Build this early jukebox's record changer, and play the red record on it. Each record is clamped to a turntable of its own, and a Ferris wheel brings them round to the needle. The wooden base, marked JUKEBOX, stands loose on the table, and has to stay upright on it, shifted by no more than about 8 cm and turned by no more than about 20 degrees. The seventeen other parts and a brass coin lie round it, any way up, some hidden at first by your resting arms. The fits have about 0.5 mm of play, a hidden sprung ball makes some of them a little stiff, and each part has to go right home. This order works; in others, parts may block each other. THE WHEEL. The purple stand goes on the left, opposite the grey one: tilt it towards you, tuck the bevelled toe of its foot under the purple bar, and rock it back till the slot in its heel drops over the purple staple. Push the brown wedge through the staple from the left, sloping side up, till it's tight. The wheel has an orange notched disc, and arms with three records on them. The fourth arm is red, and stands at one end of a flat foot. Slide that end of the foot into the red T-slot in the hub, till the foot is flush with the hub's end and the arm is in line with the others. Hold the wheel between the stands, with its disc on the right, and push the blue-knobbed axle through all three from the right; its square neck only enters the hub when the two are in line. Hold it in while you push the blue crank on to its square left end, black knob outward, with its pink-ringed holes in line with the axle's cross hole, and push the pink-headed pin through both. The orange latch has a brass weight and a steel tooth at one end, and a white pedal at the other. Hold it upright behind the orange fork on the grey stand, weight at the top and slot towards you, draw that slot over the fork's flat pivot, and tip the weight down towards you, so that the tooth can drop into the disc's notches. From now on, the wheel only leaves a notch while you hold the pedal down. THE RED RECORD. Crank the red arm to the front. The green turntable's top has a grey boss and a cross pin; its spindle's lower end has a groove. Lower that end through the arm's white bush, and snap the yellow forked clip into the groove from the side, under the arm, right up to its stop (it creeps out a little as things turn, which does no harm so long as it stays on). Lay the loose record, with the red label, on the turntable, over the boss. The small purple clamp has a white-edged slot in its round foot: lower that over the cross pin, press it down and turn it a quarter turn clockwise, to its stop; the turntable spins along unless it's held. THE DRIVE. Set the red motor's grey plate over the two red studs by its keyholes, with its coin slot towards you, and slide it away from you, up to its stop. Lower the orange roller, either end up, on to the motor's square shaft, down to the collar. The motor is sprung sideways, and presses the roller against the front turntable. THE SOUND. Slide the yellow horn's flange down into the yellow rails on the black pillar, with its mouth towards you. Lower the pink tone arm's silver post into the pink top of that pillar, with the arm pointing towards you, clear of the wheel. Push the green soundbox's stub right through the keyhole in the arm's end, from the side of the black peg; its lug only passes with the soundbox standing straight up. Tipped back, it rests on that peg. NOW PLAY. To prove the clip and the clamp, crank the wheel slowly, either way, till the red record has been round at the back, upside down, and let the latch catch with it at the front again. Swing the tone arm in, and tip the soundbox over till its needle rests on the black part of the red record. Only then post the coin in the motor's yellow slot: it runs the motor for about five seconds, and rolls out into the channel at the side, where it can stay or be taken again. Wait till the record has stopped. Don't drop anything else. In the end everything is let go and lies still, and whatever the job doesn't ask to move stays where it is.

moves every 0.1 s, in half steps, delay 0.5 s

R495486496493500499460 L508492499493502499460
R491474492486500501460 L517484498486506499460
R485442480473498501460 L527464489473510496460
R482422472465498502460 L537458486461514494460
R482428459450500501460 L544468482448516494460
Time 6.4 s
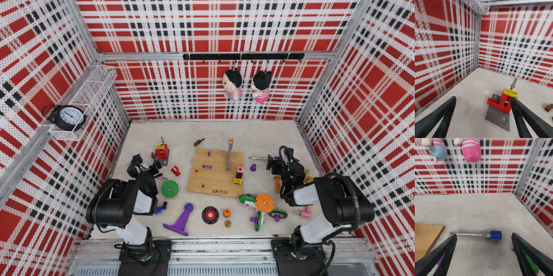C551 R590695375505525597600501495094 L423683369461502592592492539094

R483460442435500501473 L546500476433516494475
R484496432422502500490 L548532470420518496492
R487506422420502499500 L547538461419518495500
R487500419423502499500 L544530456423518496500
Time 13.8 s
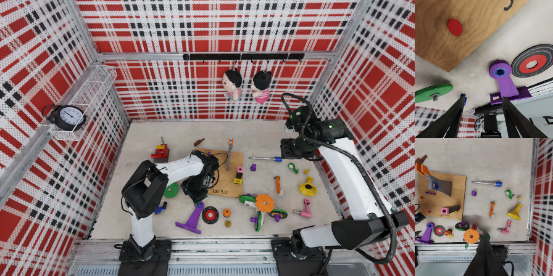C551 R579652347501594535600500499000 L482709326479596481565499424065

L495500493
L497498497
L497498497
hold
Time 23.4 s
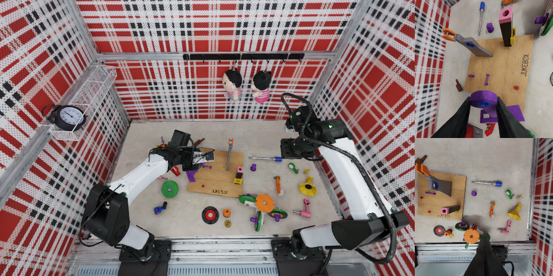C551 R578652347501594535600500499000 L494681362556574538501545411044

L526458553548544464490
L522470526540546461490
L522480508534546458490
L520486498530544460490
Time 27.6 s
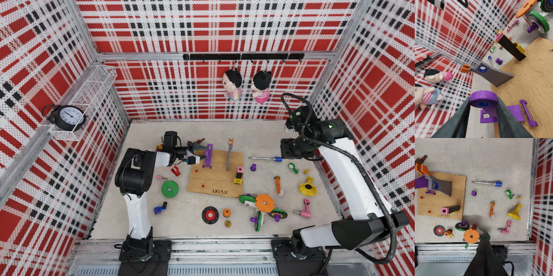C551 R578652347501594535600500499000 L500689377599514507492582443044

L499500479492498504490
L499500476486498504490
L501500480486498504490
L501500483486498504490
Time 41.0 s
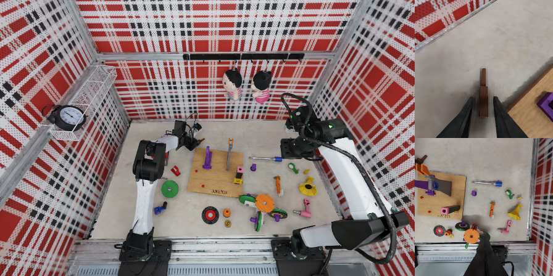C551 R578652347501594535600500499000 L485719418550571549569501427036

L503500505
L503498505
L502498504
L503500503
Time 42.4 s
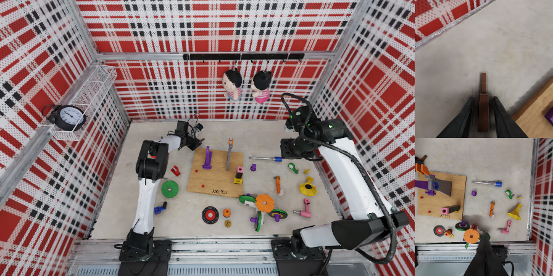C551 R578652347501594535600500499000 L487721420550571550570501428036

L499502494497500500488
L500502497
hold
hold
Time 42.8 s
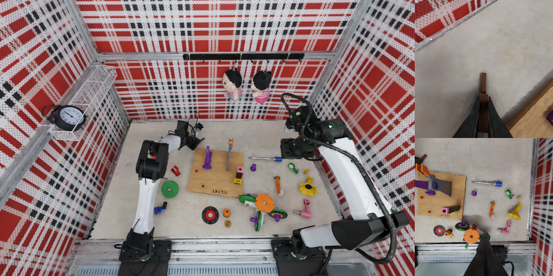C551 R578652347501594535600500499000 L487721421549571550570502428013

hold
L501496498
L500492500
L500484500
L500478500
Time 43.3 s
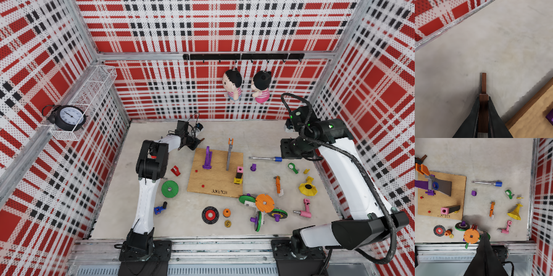C551 R578652347501594535600500499000 L487721420549572550570502428013

L500470500
L500462500
L498454499504508498490
L494446498504512498490
L495434493504526495490
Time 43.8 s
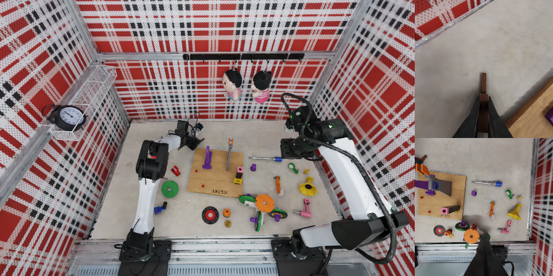C551 R578652347501594535600500499000 L487721420549572549570501428013

L497424487506538492490
L496418483506548489490
L489424475503554490490
L491438464500558490490
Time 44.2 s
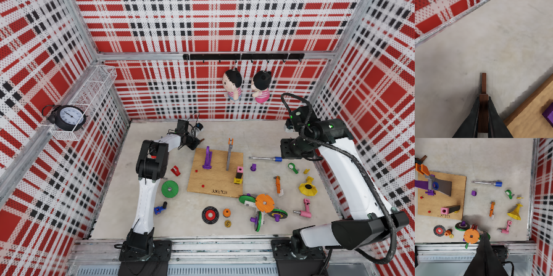C551 R578652347501594535600500499000 L487721420549574547570500428013

L494462451496560492490
L497506428491562495490
L499532413490562500490
L497544407492562501490
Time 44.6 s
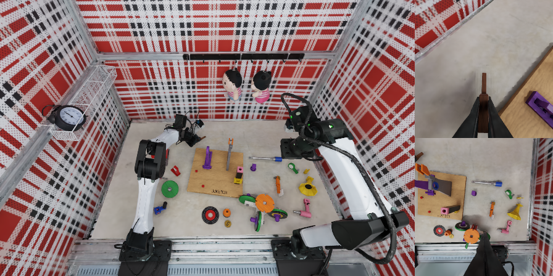C551 R578652347501594535600500499000 L488711420558571540558499418013

L496542411497560500490
L495524434500544497490
L496518442501540496490
L498512449501536496490
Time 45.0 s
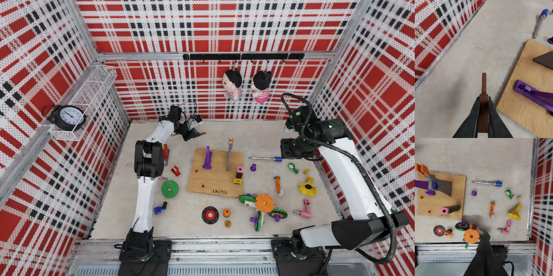C551 R578652347501594535600500499000 L487703417567569526535501406013

L498514452499534494490
L498514455497528495490
L502514460497522495490
L504510467497518495490
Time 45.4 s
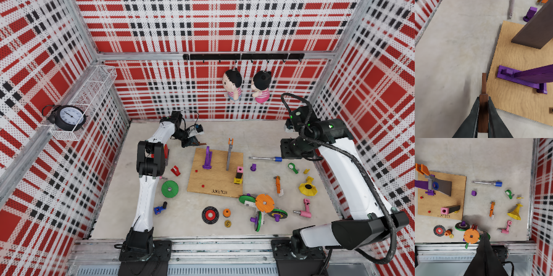C551 R578652347501594535600500499000 L487710407569572507510500401013

L506510471498516493490
L503514471495514493490
L504516470494514495490
L505516468492512494490
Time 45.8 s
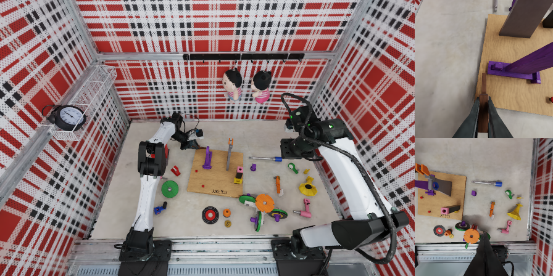C551 R578652347501594535600500499000 L487713402569573498495502400013

L506512471492510494490
L505506475492508494490
L505504475492506494490
L506504477489504494490
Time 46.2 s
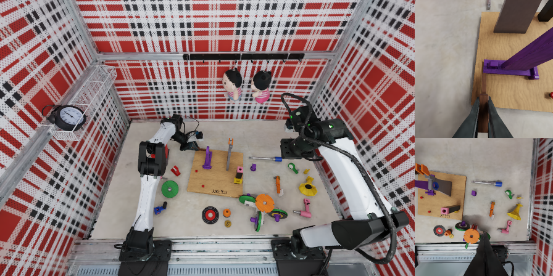C551 R578652347501594535600500499000 L487714401568573496490504401013

L506504477489504494490
L505504478489504494490
L505504481492504494490
L504502485494502495490
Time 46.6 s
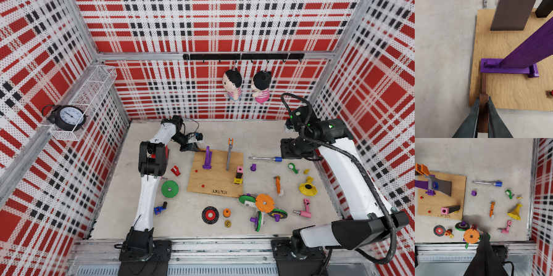C551 R578652347501594535600500499000 L487715401568573495487505401013

L502500491
L504498493
L502496494
L502496494
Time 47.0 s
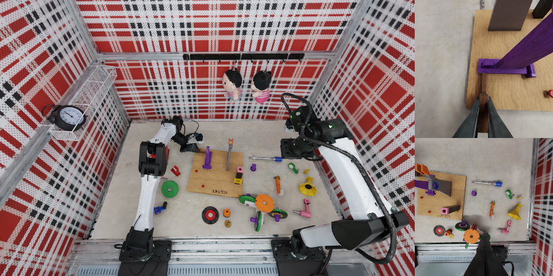C551 R578652347501594535600500499000 L487716399569572492486503401013

L502496494
L503496497
L503494500
L503494500
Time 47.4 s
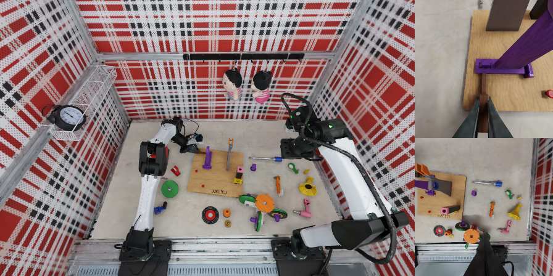C551 R578652347501594535600500499000 L487716398569572491486502401013

L503494500
L503494500
L503494500
L503494500
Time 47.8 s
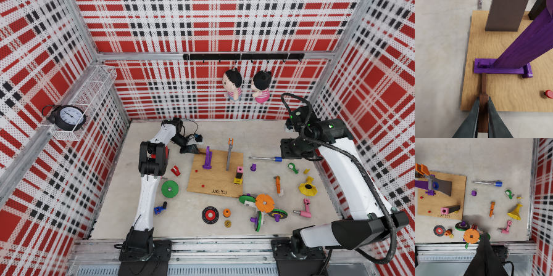C551 R578652347501594535600500499000 L487716398570571490486500401013

L503494500
L503494500
L503494500
L503494500
L503494500
L506494499
L510492498
L513492497500500497490
L517490496
L517490496
L517492496
L517492496
L517492496
L515492497
L515492497
L517490496
L517490496
L515492497
L515492497
L515488497
L515484497
L515484497
L515484497
L515484497
L515484497
L515484497
L515484497
L515484497
L515484497
L515484497
L515484497
L515482497
L515480497
L515480497
L515480497
L515480497
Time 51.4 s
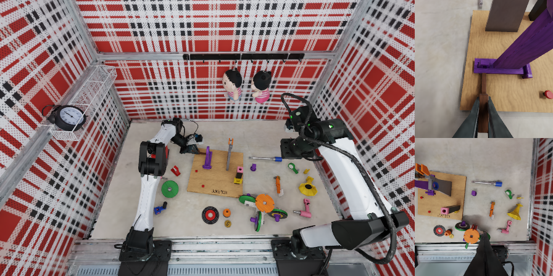C551 R578652347501594535600500499000 L487716398570571490487500401013

L515480497
L515480497
L515480497
L515480497
L515480497
L515480497
L515480497
L515480497
L518480497
L521480497
L521480497
L524480496
L525480498
L527480496
L527482496
L523482498
L520482498
L518482500
L516484500
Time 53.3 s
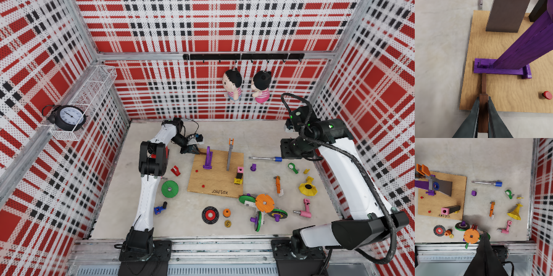C551 R578652347501594535600500499000 L488716397570571490487499401013

L516484500
L516484500
L517484498
L516484500
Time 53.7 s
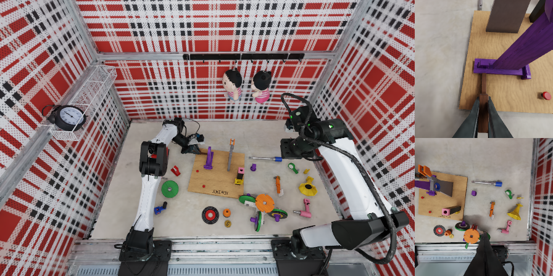C551 R578652347501594535600500499000 L489716397570571490487499401013

L517482501
L517480501
L518476500
L519472502
L520474498
L518476494
L517482496
L515488497
L516490503
L518490507
L518486510
L518484512
L503494513
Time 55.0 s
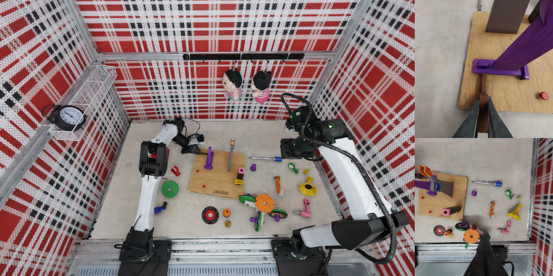C551 R578652347501594535600500499000 L489716397570571490487499401013

L491504511
L492510509
L492510509
L491510511
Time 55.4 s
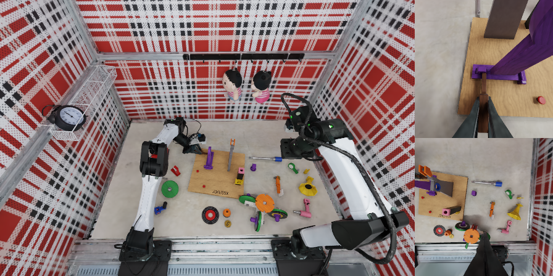C551 R578652347501594535600500499000 L492713396571570488485499401013

L491508511
L491508511
L492508509
L492508509
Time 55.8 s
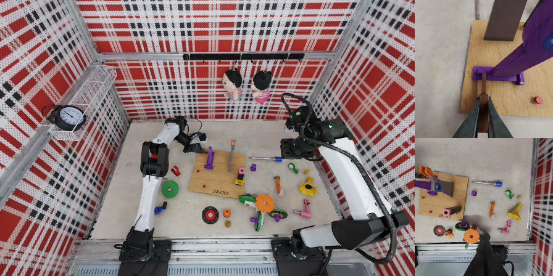C551 R578652347501594535600500499000 L493712396571570488485499401013

L494504511
L494502511
L494500511
L494500511
L494500511
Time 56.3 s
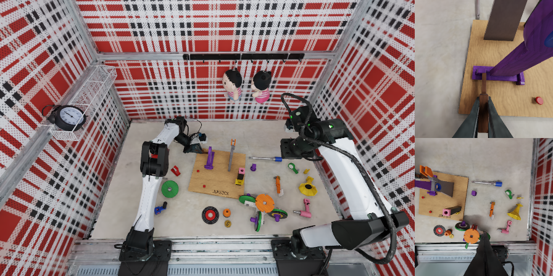C551 R578652347501594535600500499000 L493713396571569488485499401013

L495500509
L495500509
L495500509
L493500505
L494502501
L493504496
L495504496
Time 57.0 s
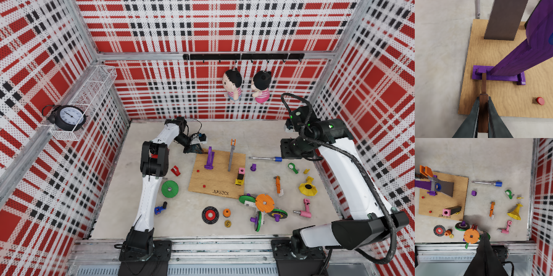C551 R578652347501594535600500499000 L493713396571569489485499401013

L495504496
L497504495
L495502496
L498502496
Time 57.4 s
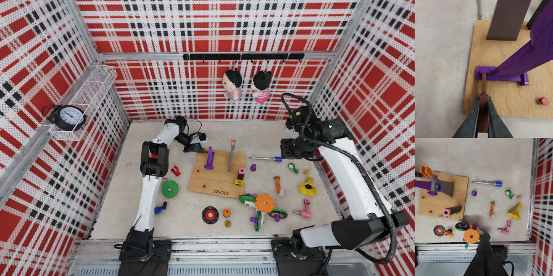C551 R578652347501594535600500499000 L493713397572569491485502401013

L498502496
hold
L493502499
L489502501500498500490
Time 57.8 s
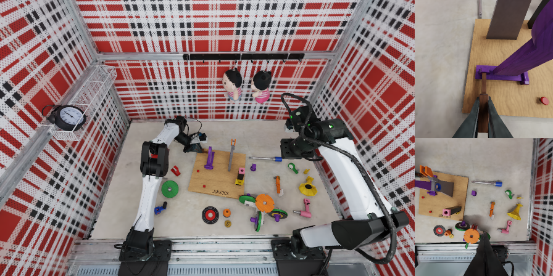C551 R578652347501594535600500499000 L493713397571570491485502401013

L489502501
L485504503
L482504503
L477506502
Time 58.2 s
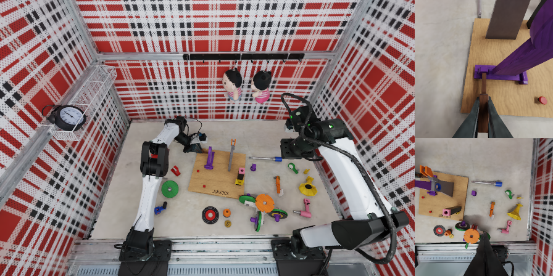C551 R578652347501594535600500499000 L492713397571570490485500401013

L477506502
L483506499
L488506498
L493506496
L494506498
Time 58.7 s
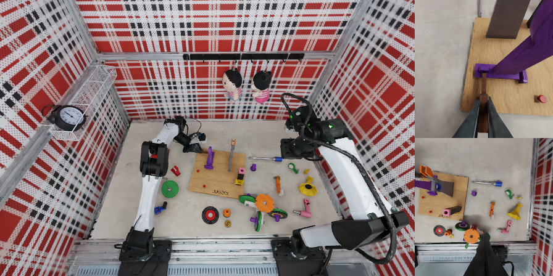C551 R578652347501594535600500499000 L491713397571570490486500401013

L494506498
L494506498
L494506498
L494506498
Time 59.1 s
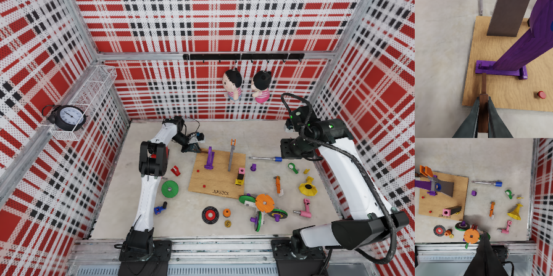C551 R578652347501594535600500499000 L490713397571570491487500401013

L495506496
L500504497
hold
hold
hold
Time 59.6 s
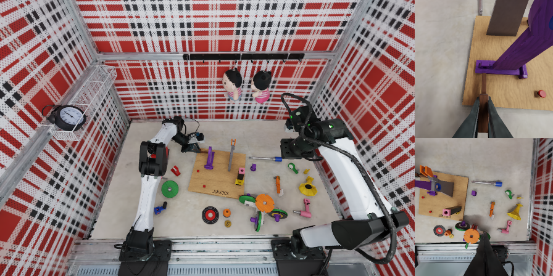C551 R578652347501594535600500499000 L489713398571570491486501401013

L496500502
L490500502
L486500501
L482500503
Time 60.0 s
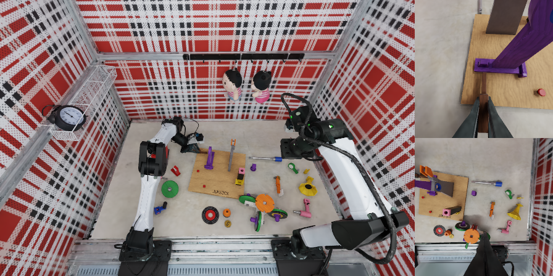C551 R578652347501594535600500499000 L489714397571570490486500401013

L486500504
L492500504
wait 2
L502500504
L502500504
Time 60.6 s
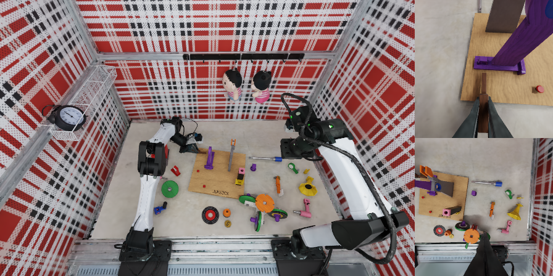C551 R578652347501594535600500499000 L487714397571570490486500401013

L502502504
L500502503
L502504501
L500506500
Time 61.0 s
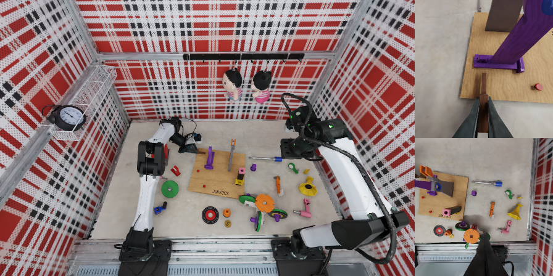C551 R578652347501594535600500499000 L486714397571570490486500401013

L501508498
L500508497
L500506497
L501502498
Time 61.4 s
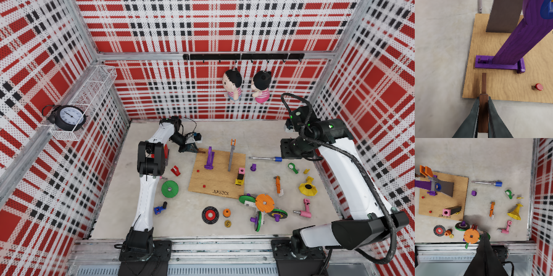C551 R578652347501594535600500499000 L486713398571570491486501401013

hold
L504502498
L508502496
L513504497500502500490
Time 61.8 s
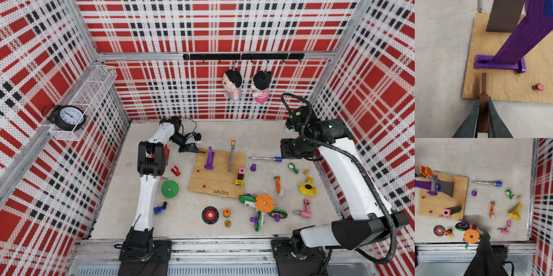C551 R578652347501594535600500499000 L486713398571570491486501401013

L517504496
L517506498
L517506498498502499490
L523506498
L524504499
L524500499500504500490
L526494500
L523494501
L521496497
L523498498498502499490
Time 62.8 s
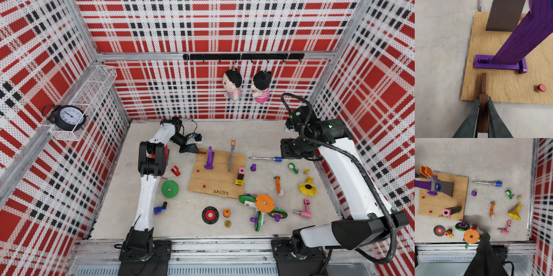C551 R578652347501594535600500499000 L487715397571570490485500401013

L523498498
L518498500
L515496497
L513496497
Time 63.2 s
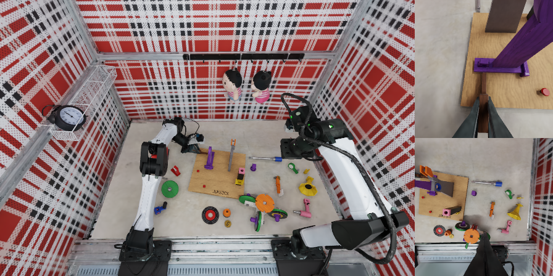C551 R578652347501594535600500499000 L489715397570570489484501401013

L513496497
L513496497
L513496497
L511496499
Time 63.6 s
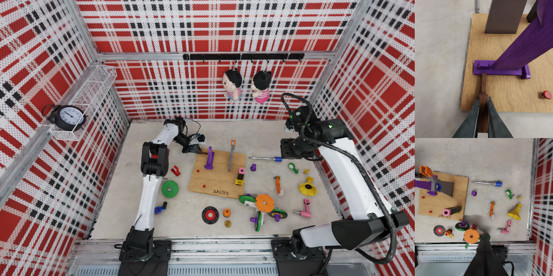C551 R578652347501594535600500499000 L491716397570570488483501402013

L507496501
L503496503
hold
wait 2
L501498498
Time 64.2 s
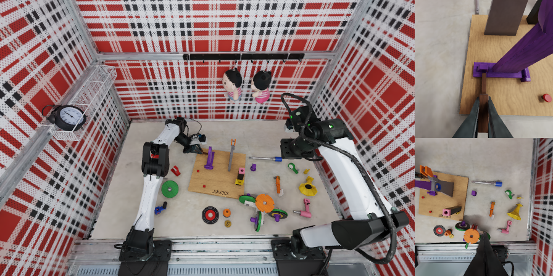C551 R578652347501594535600500499000 L492715397570570488482501402013

L503498497
L507496495
L509496492
L512494492
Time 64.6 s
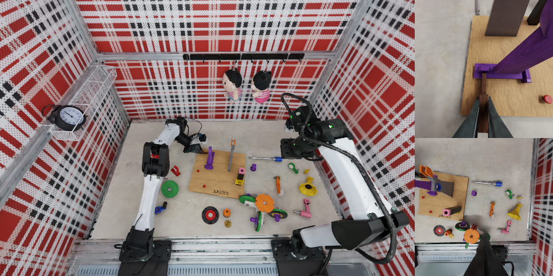C551 R578652347501594535600500499000 L492715397570570488483500401013

L515492491
L514494493
L512500495
L513500497
L514502501
L515498504
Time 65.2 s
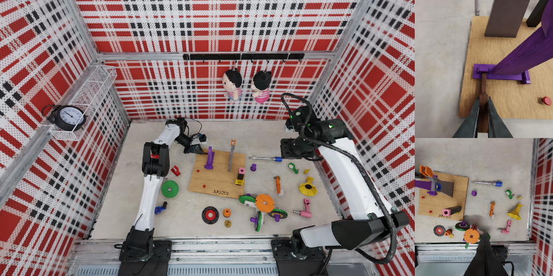C551 R578652347501594535600500499000 L493716397571569487484499401013

L515494507
L515490504
L513488497
L513492497
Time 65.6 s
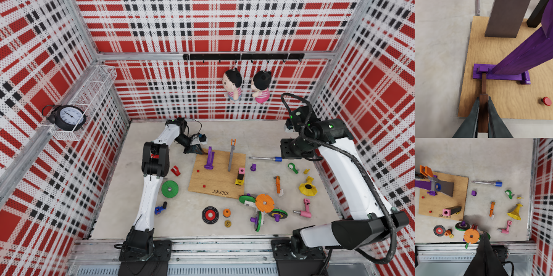C551 R578652347501594535600500499000 L493716397571569488484499401013

L511496496506502499490
L511496496506502499490
L510494498506502502490
L506494499506502505490
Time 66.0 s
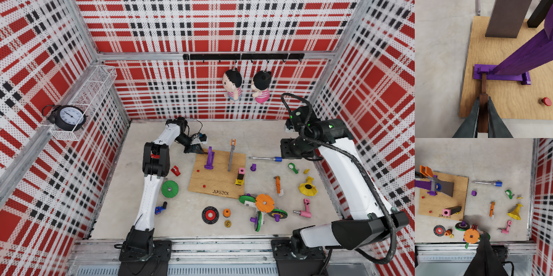C551 R578652347501594535600500499000 L493715397571569487484498401013

L504494498506502505490
L504494498506504505490
L504494498506504505490
L504494498506502505490
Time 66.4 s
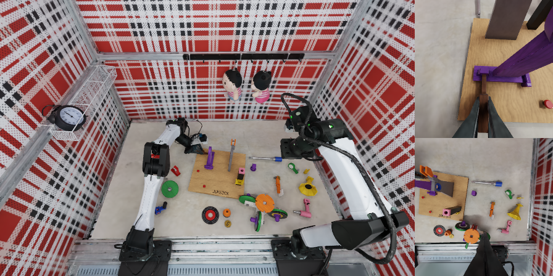C551 R578652347501594535600500499000 L494716397572568487484498401013

L503494500506502505490
L500494500505502504490
L498494499
L496496499
L496496499
L496496499
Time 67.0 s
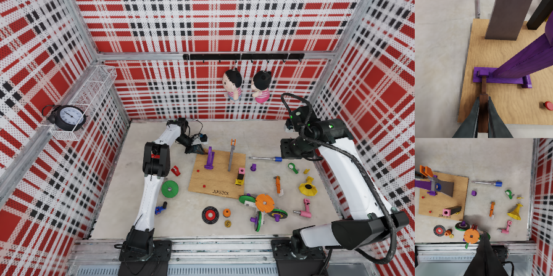C551 R578652347501594535600500499000 L495716397572568488484499401013

L496496499
L496496499
L496496499
L496496499
L497496500
L497496500
L496496499
L497496500
L498496499
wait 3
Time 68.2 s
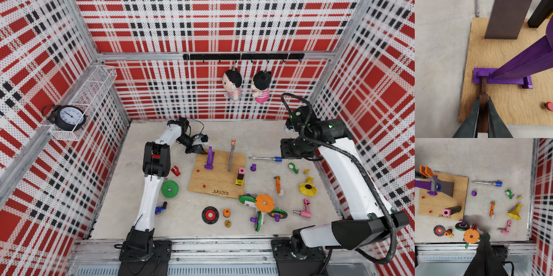C551 R578652347501594535600500499000 L495716397571570488483501401013

L505498497
L510498498
L515498497
L518498497
